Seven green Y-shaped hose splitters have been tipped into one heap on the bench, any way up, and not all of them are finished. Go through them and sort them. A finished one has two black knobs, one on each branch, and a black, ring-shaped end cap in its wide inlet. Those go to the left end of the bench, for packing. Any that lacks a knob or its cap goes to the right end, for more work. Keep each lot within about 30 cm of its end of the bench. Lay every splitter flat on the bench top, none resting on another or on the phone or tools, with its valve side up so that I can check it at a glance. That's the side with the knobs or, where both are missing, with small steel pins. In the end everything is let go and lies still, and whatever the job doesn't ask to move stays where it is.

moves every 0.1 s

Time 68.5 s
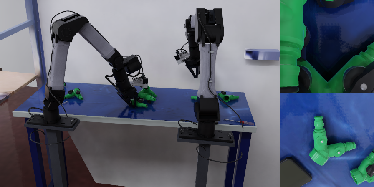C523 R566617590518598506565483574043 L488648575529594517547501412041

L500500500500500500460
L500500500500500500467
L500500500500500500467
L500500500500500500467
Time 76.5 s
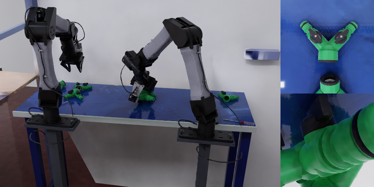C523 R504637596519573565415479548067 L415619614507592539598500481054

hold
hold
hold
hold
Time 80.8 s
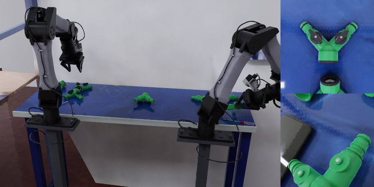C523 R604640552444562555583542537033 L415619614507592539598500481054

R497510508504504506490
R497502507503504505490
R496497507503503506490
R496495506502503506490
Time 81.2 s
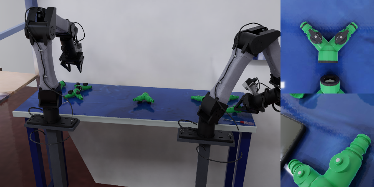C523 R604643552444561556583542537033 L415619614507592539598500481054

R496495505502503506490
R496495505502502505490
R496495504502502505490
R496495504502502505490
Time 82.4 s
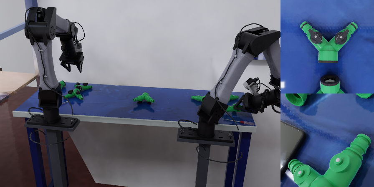C523 R604642554444557559582544535033 L415619614507592539598500481054

R498498499
R499498499
hold
hold
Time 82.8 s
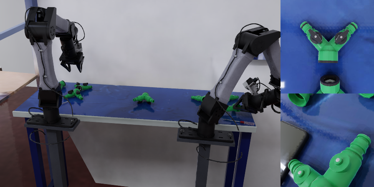C523 R603642553443557559582546535033 L415619614507592539598500481054

hold
hold
R502499500500499499522
R502500500500499499522
R502500500500500499520
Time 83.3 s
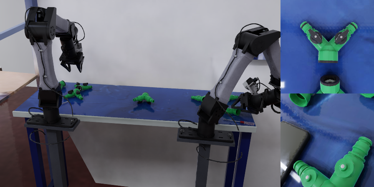C523 R603642553442557559581546535054 L415619614507592539598500481054

R502500501
R503500501
R502500501
R502500500
R502500500
R504495501
R506490502
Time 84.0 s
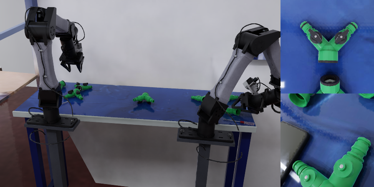C523 R604641554443557559582545535054 L415619614507592539598500481054

R506477504499499499500
R503465504
R486458506493496499500
R468458507489493498500
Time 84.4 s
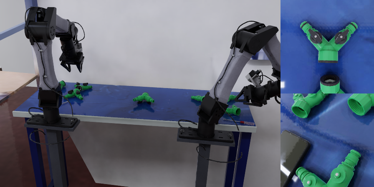C523 R605632556444559558583543536054 L415619614507592539598500481054

R445468508482488496500
R432481506477486494500
R423494503475485492500
R424501501474485489500
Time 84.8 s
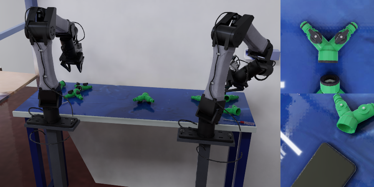C523 R583622562440572536578542546054 L415619614507592539598500481054

R430503502478486484500
R436504504483487479500
R440504507489489477500
R444504512495490475500
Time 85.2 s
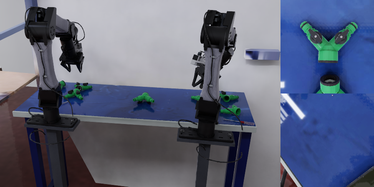C523 R556620563447584509572539558054 L415619614507592539598500481054

R447504517501494477500
R448502522506497478500
R448499528513501481500
R446495534518504483500
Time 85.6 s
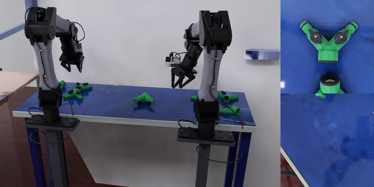C523 R534621562463593500568528568054 L415619614507592539598500481054

R448491539522508488500
R449487544524511493500
R462486544523513497500
R472486542521512499500
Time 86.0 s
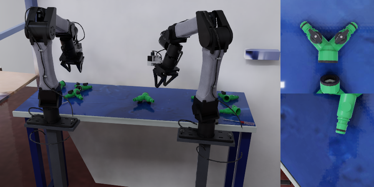C523 R518620565470595510570515570054 L415619614507592539598500481054

R486490538517511500500
R493492534514508500500
R496493530513506500500
R496493528512504500500
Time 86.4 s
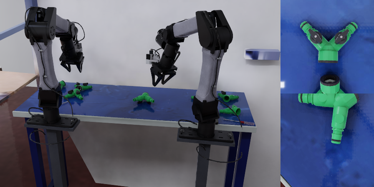C523 R517619567472595515574512566054 L415619614507592539598500481054

R496494527512503500500
R495494526512502500500
R495494524511502500500
R495494519509501501500
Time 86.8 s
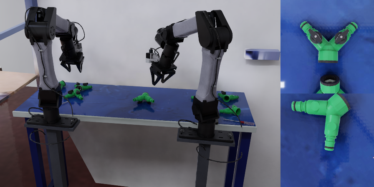C523 R517619571473594521575507565054 L415619614507592539598500481054

R496495515506501501500
R497496509504500501500
R498498505
hold
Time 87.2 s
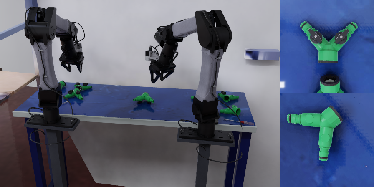C523 R516617574472593526576505565054 L415619614507592539598500481054

hold
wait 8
R500505499497501501500
R500509500494502502500
R500520501489504504500
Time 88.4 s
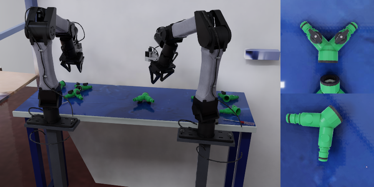C523 R516619574473593524576506565054 L415619614507592539598500481054

R497527501485506507500
R494534502484507509500
R490537503484508510500
R485537504489506510500
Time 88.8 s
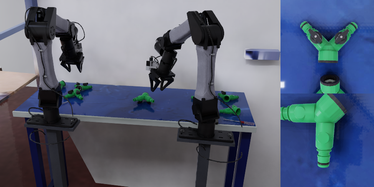C523 R515631575471595511579518558054 L415619614507592539598500481054

R483537503492505509500
R483533502496503507500
R484533499497502505500
R487528498497502504500
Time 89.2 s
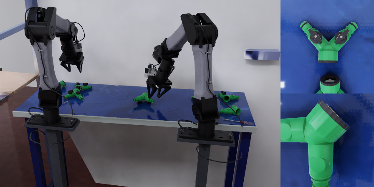C523 R512640578468594509581522555054 L415619614507592539598500481054

R488523496498501504500
R491517495498501504500
R494513493497500503500
R495511492496500503500
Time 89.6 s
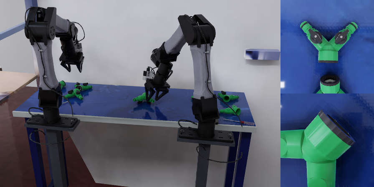C523 R510644579467594511581522555054 L415619614507592539598500481054

R496510491496500503500
R497508490496500503500
R497508489496500502500
R498508488495500502500
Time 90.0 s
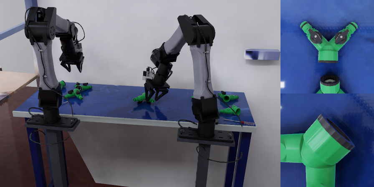C523 R510644579467594511581522555054 L415619614507592539598500481054

R498508488495500502500
R498507490496500502500
R499505493497500501500
R499502496
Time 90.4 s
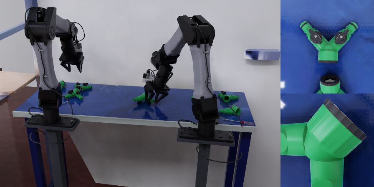C523 R509646577466594508581525554054 L415619614507592539598500481054

hold
hold
hold
hold
R500500500500500500460
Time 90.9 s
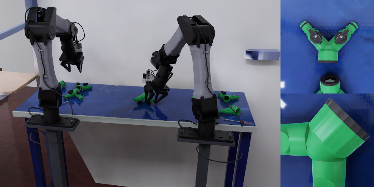C523 R509646577465593508581526554045 L415619614507592539598500481054

R500500500500500500460
R500500500500500500465
R500500500500500500480
R500500500500500500480
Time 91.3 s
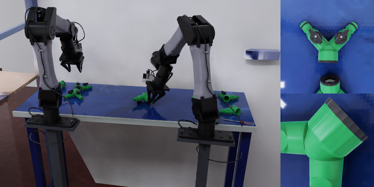C523 R509646577465593508580526554020 L415619614507592539598500481054

R500500500500500500480
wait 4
R500497500 L505497496497499495507
R500493500 L509494493495498491507
R500481501 L522486483488494480500
R500469501501499500490 L533477475483491470500
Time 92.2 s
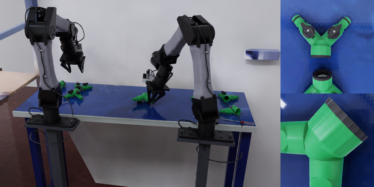C523 R509646576465594507581526553020 L418618612514593534598491484061

R495457504507493503490 L543468468476487461500
R490446509514487506490 L549465460471484455500
R481445515527475509490 L553464454465483452500
R474448520537466512490 L555462451461482451500
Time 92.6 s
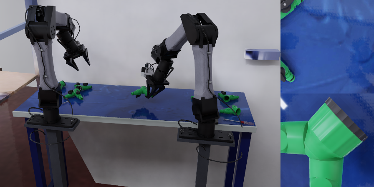C523 R507637577461591512573523565020 L430610604545588518589454504061

R468455524547459512490 L554460453459484453500
R466462526553455512490 L552458455459485455500
R464462529559455509490 L542462465466488463500
R460457534565455509490 L533466472472491471500
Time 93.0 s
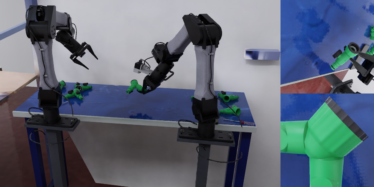C523 R500634581445579526539497592020 L442603594572569501565432534061

R458450537571457508490 L522475480480494480500
R458445537575458508490 L514482484486496486500
R459446537577461506490 L510487487490498490500
R460451534578464504490 L508489488492499492500
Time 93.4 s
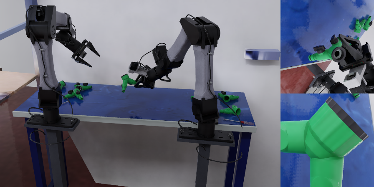C523 R489627589427555541504444583020 L445600592578562499557430543061

R463454529575469502490 L506490489493500493500
R466452525573474502490 L506491489493500494500
R474452519562480503490 L505492491494500495500
R480454516551486504490 L503494494496500497500
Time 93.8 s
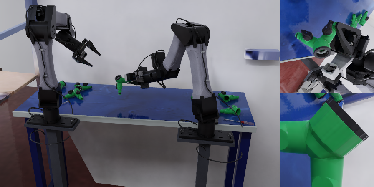C523 R481624595416532544487410541020 L446599590581559496553429547061

R487457512537491504490 L502496496
R491462510526495504490 L501498499
R493466509519497504490
R494470509515498504490
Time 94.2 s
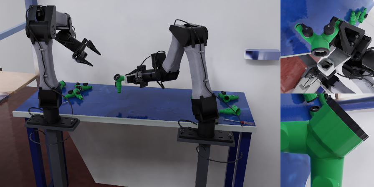C523 R479621596413524543485404524020 L446598589582557495552430548061

R495473509512499504490
R495474509511499504490
R496478508509500504490
R498485505506500502490
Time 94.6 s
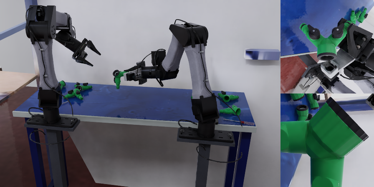C523 R478615598412518544488402516020 L446598589582557495552430548061

R499494502
hold
hold
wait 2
L505502500500500500500
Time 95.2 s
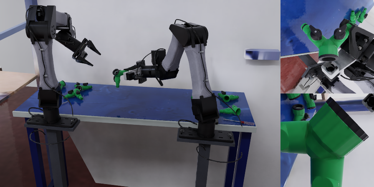C523 R477614598412517545488402514020 L447598589582557495552430548061

L510506498499501499500
L521513496498502498500
L530521495496502498500
L538527493495501497500
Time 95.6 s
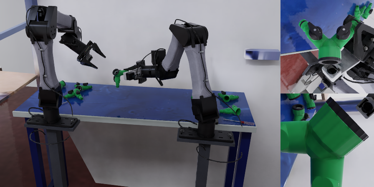C523 R477614598412517545488402514020 L454602586581557489555432549061

L542528495497500497500
L539525500499498496500
L536520504502496496500
L529515508504495496500
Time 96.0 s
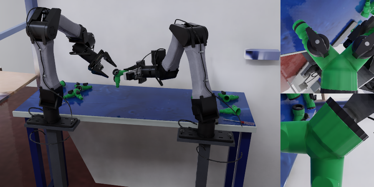C523 R477614598412517545488402514020 L466611582581556483556435552061

L524512508504496497500
L516507509505496498500
L510506509505496498500
L504507507504497500500
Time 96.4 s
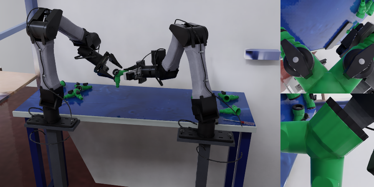C523 R477614598412517545488402514020 L472612583583554485553433552061

L500507506504497500500
L499506505504498501500
L498506504504498501500
L498506503503498501500
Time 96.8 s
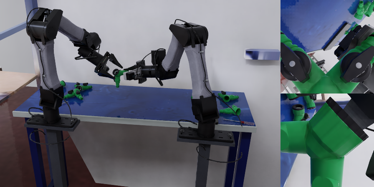C523 R477614598412517545488402514020 L472612584583553486552433552061

L498506503503498501500
L498505503503499501500
L499501503503499501500
L499499502
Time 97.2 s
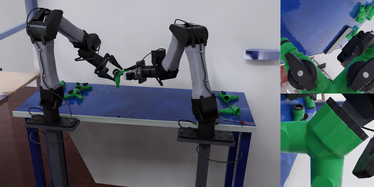C523 R477614598412517545488402514020 L472614584583555488552432552061

hold
hold
hold
hold
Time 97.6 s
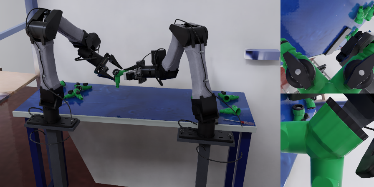C523 R477614598412517545488402514020 L471614584583555489552432551061

L500500500500500500460
L500500499500500500460
L500500500500500500460
L500501499500500500468
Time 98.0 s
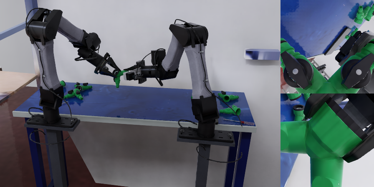C523 R477614598412517544488402514020 L472614584583555489552431551033

L500501500500500500468
L500501499500500500468
hold
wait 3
R501499500500500501522
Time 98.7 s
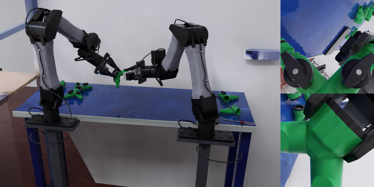C523 R477614598412517544488402514021 L471614584583555489552431551033

R501499500500500501522
R501499500500500501518
L501498501
L501497501
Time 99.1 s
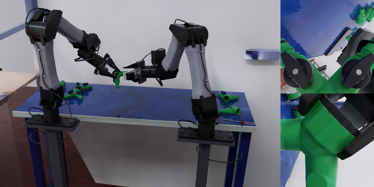C523 R477614598412517544488402515041 L471614584583555489552432551033

L501497501
L501497501
L501497501
R504498497 L498497502
R509498495 L495498503
R524496489496503500500 L484496506
R538494482491505501500 L475494508501500501490
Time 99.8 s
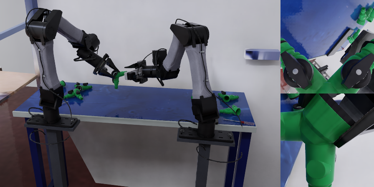C523 R481613597413517546489402515041 L469614585582556490553432551033

R556489478479513503500 L460494510506497506490
R564490477468519505500 L451496506511496510490
R570497475456527507500 L439505502517493520490
R574506476448533509500 L431511501522491528490
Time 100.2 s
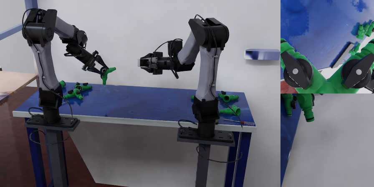C523 R500599592422519559503406534041 L454612590577564505555430545033

R578517476443538511500 L425522499522489535490
R580527475439542513500 L420531499520487539490
R581533473438545515500 L417534501518486542490
R581530472440548517500 L415533504517486543490
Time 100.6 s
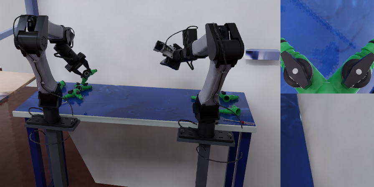C523 R525596588446538575538432563041 L432617589549582530572442539033

R581519472446551519500 L415529506515486545490
R581514468450554520500 L414527509515486545490
R580513465453556521500 L415522512514486545490
R579513462456558521500 L414519513514485545490
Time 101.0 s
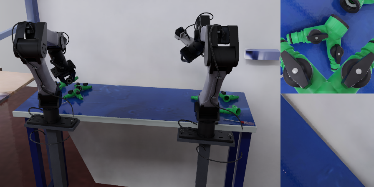C523 R551591584477560577581468549041 L410626588511589543584468544033

R578511461459559521500 L420516514512485542490
R576512461461561522500 L425515514511485540490
R571513461464559521500 L439520514510487532490
R565512460468556519500 L451525513508489526490
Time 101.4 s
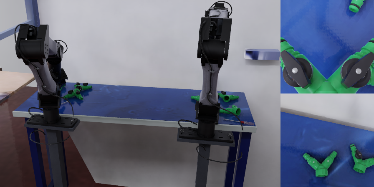C523 R577587578506578562600495497041 L392635589479585548586493551033

R548512463474544514500 L466529512507492518490
R532512468479533511500 L477527512507494512490
R514514473484520508500 L483517513508496509490
R505513479487511505500 L485510513508496507490
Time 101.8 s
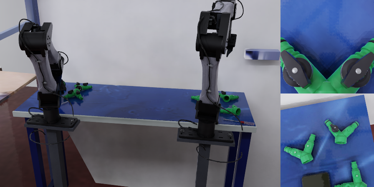C523 R587587573516586548594502466041 L389646589471583547585500553033

R501512483489505503500 L486502512508496507490
R500510486491502502500 L487499509507496506490
R500509488492501502500 L487498506505496506490
R500509489492501501500 L488498503503496505490
